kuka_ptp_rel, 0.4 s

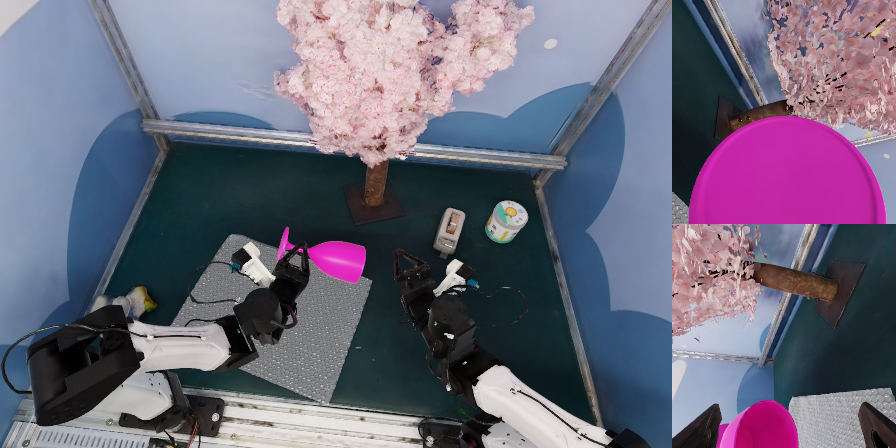R joints 37 59 17 30 13 77, 297 -135 178, 90 38 -20, -7 -32 -95, 94. L joints -54 81 24 58 -42 -72, 302 77 205, 98 -21 0, -7 -30 95, 8. Camera -93 -13 896, 56 3 -83, 10 -99 3

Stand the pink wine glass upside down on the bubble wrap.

R: PTP_REL {A1 -8.51, A2 10.85, A3 7.18, A4 -6.54, A5 1.53, A6 -19.21}
R: GRIP(95.4)
L: PTP_REL {A1 3.00, A2 -12.62, A3 -5.46, A4 -10.58, A5 6.94, A6 21.99}
L: GRIP(0.0)
